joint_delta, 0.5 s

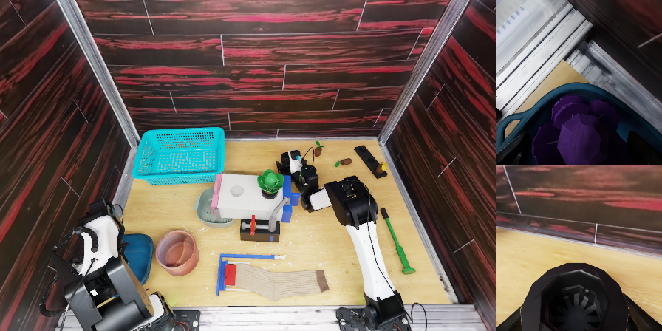R joints 17 145 78 59 -3 0, 594 -108 28, 93 34 -14, 35 -94 0, 75. L joints 33 76 50 -65 -27 -99, 125 478 95, -26 38 -89, 75 66 7, 94. Camera -117 52 882, 63 0 -78, -1 -100 -1

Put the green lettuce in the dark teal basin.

R500401345554500500501 L327440631296504465501
